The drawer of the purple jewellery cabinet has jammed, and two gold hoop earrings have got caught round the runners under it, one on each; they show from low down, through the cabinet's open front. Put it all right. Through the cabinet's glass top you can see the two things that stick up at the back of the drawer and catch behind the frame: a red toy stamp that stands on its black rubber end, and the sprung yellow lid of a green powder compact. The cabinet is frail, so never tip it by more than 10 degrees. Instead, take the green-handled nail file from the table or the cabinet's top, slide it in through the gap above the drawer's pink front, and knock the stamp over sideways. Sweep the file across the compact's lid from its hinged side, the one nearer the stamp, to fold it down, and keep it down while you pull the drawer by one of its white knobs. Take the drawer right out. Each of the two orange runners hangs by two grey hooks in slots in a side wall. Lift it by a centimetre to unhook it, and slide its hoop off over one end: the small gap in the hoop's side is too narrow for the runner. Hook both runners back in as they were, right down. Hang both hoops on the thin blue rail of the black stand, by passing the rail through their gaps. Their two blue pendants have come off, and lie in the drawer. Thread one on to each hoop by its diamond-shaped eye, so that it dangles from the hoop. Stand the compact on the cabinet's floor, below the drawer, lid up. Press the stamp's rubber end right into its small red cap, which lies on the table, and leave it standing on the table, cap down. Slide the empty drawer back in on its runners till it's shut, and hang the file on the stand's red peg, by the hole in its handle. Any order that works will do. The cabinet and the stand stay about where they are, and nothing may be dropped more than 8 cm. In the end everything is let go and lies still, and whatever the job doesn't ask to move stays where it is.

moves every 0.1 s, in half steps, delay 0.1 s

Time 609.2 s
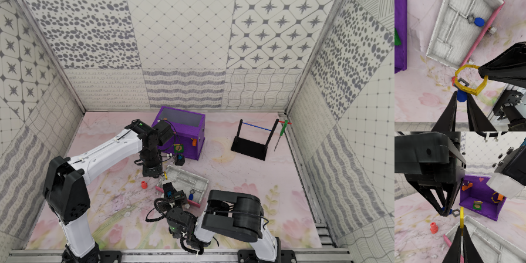C551 R472689343468504595595496532004 L461687348502600497512497401018

R514498502500510500496 L506500508
R520498503500514500496 L505502506
R517498503500512500496 L504502507
R514498502500510500496 L500502504
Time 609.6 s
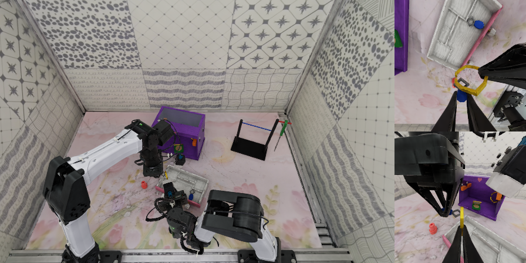C551 R473688343470504595595496530004 L462687349504600497512497401018

R512498501500508500496 L497502504
R512500501500508500496 L496502505
R512500501500508500496 L496502505
R510498502500508500496 L496502505
R510498502500506500496 L495502503
R509500500500506500496 L495502503
R509500500500506500496 L495502503
R509500500500506500496 L495502503
R509500500500506500496 L493502504
R509500500500506500496 L493502504
R509500500500506500496 L493502504
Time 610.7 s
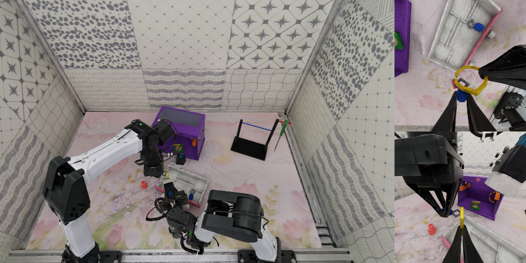C551 R473688343471504596596497529004 L463687349505600497512497401018

R507500501 L495502503
R507500501 L494502501
R505500502 L494502501
R505500502 L494502501
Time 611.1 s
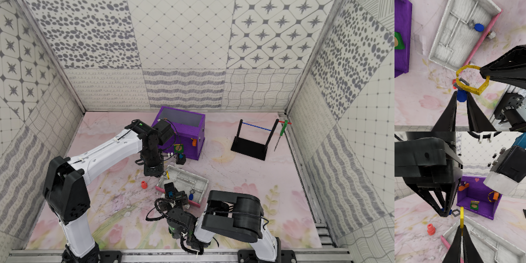C551 R474688343473504596596497527004 L463687349505600498512497401018

R505500502 L494502501
R505500502 L493502499
R505500502 L495502498
R505500502 L495502498
R505500502 L496502497
R504500503 L495502498
L496502497
R503498501 L495502498
R503496501501502502496 L495502496
R503496501 L495502496
R503496501 L495502496
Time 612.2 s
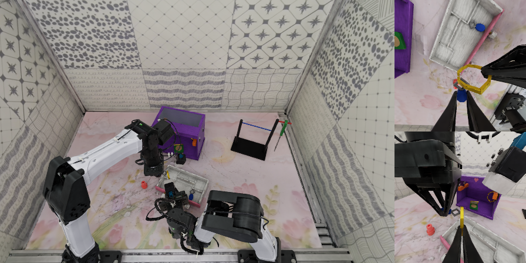C551 R474688343473503596596497527004 L463687350505600499512498401018

L494502496
L494502496
L495502496
L495502494
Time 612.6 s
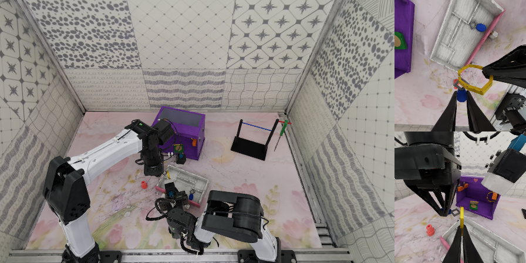C551 R474688343473503596596497527004 L463687351506600500512500401017

R503500505 L490502485493500504500
R506500508 L486502480491500505500
R506500508 L486502478490500507500
R506500508 L486502476490500507500
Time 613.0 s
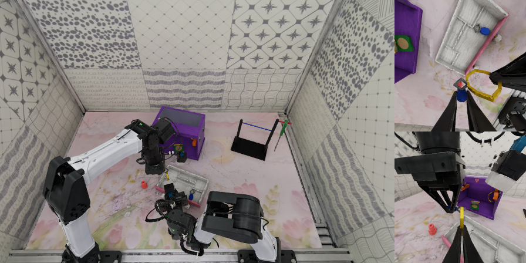C551 R473688342473503596596498527004 L464687352507600503512502401017

R506500508 L486502476488500508500
R506500508 L484502477488500508500
R504500507 L484502477488500508500
R503500505 L484502477488500508500
R502500504 L484502477488500508500
L484502477488500508500
L485504479489500505500
L486504482491500505500
L491504487493500504500
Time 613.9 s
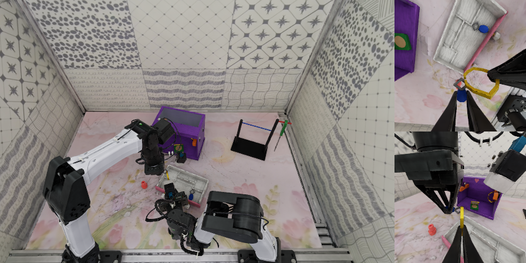C551 R474687342473503596596498527004 L463687351506600501512501401017

L495504489
L496504488
L497504490
L498502492
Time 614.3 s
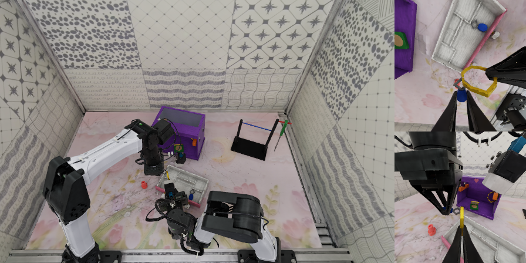C551 R474687343473503596596497527004 L463687351505600500512500401017

L496504493
L496502493
L496504493
L498502492
L496502493
L497504495
L497504495
L499502494
R497500499500498500496 L498504492
R493500499500496500496 L499502494
R490500498500494500496 L499504494
R487500497500492500496 L497504495
R487500496500490500496 L497504495
R486500494500490500496 L497504495
R488500495500492500496 L499504494
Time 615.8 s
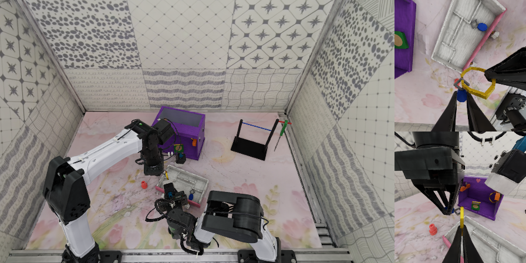C551 R473688342471503596596497529004 L463687350505600500512500401017

R492500497500494500496 L499504494
R494500496 L499504494
R495500498 L499504494
R496500497 L499502494
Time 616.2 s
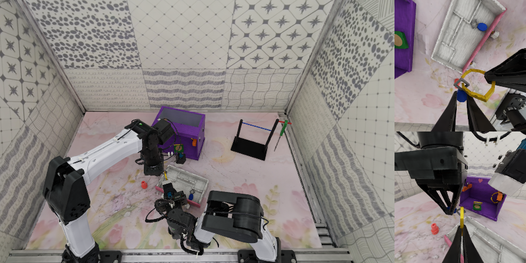C551 R472688342469503595595497531004 L463687350505600500512499401017

L499504494
L498504496
L498502496
L501502497
L500504496
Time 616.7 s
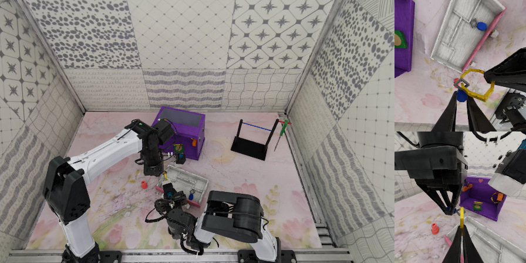C551 R472688342469503595595497531004 L463687350504600500512499401017

L501502497
hold
L501502497
hold
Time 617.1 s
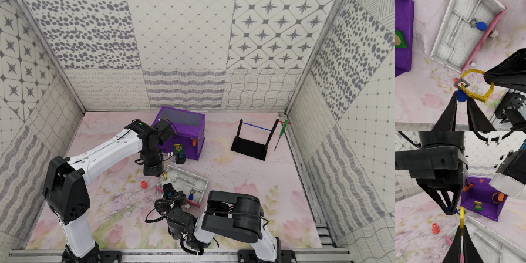C551 R471688342468503595595497532004 L462687350504600499512499401017

hold
hold
R498500501
R497500499500496500496
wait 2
R500496500501500502496
R500492500501500506496
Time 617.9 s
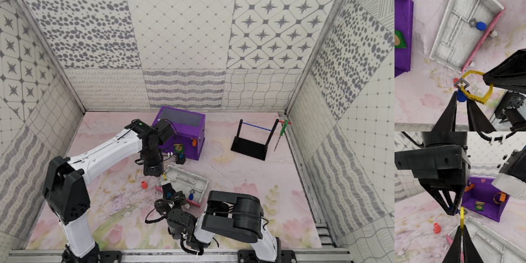C551 R471688342466503594594497534004 L462687350504600499512498401017

R502488499502500508496
R502486499503500510496
R503484501502500513496
R503482501502500513496
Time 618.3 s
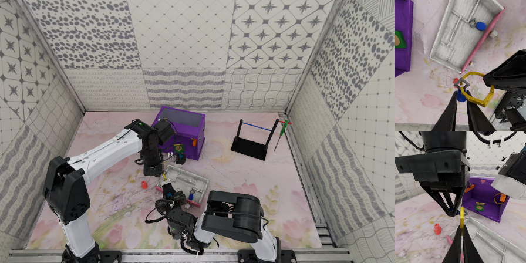C551 R471687342466502594594499534004 L463687350504600499512498401017

R503486501503500510496
R503490501502502508496
R503492501501502506496
R503496501
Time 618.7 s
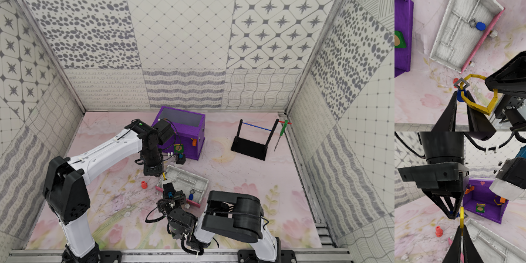C551 R470685342466500594594501534004 L463687350504600499512498401017

R503496501
R503496501
R503496501
R503496501
R503496501
R503496501
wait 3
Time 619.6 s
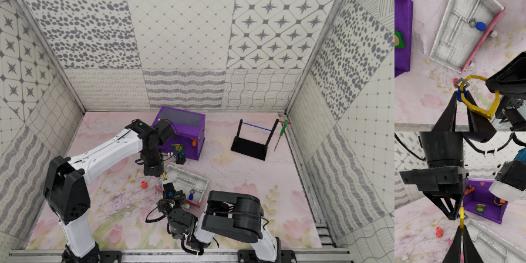C551 R470685342466500594594502534004 L463687350504600499512498401017

hold
hold
L500500500500500500519
L500502500500500500519
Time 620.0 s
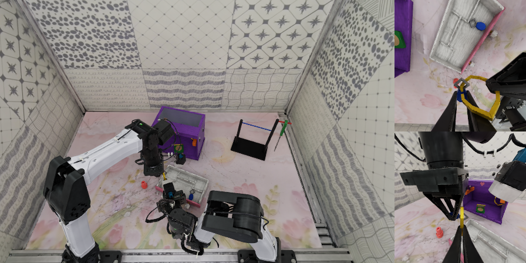C551 R470685342466499594594503534004 L463687350504600499512498401020

L500500500500500500512
hold
hold
hold
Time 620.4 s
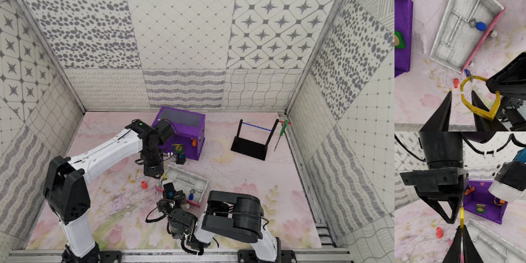C551 R470685342466499594594503534004 L463687350504600499512498401035

hold
hold
hold
hold
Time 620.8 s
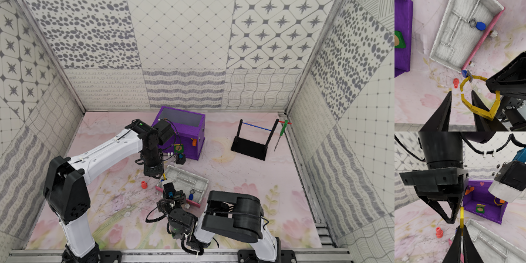C551 R471685342466499594594503534004 L463687350504600499512498401035

L486496498
L471492497
L473492496
L467490492
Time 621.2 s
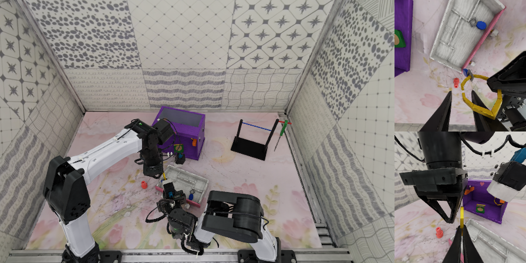C551 R471685342466499594594503534004 L462687350504600498513498401035

L467484488
L466482486
L474482489
L476486488
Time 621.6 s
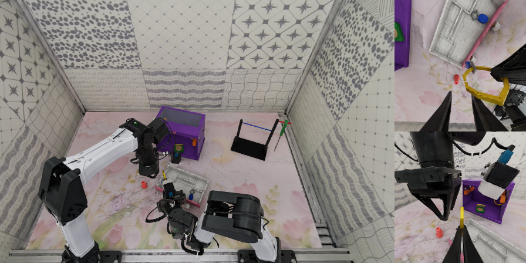C551 R471685342466499594594503534004 L458687350504600498513498401035

L477488489
L473488487
L471484488
L474484489
